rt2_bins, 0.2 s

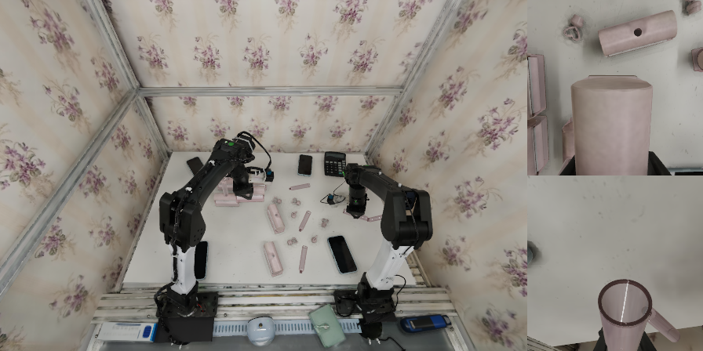R 310 -350 72, -13 -26 -96, 91 -41 -1, 19. L 348 96 189, 3 -24 -97, -100 -3 -2, 46. Camera -133 56 875, 63 -2 -77, -2 -100 1

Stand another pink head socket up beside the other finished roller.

0 122 126 123 127 128 121 218 151 123 125 126 126 129 144
